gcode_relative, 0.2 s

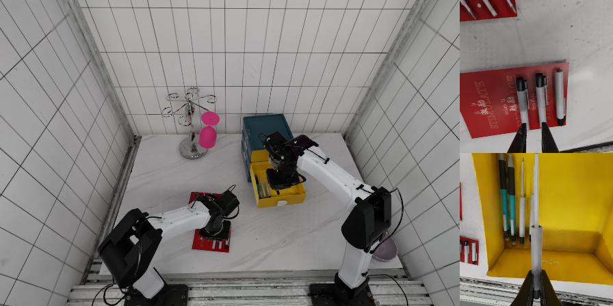R 321 -111 178, 8 5 -100, 16 -99 -3, 9. L 193 108 47, 6 -8 -100, -18 -98 7, 14. Camera -125 73 906, 64 -1 -77, -1 -100 1

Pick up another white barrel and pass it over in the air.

T1 G91 G1 X-0.2 Y0.3 Z0.3 A0.0 B0.0 C0.0 S0.0
T2 G91 G1 X-0.6 Y0.4 Z-2.3 A0.0 B0.0 C0.0 S14.7
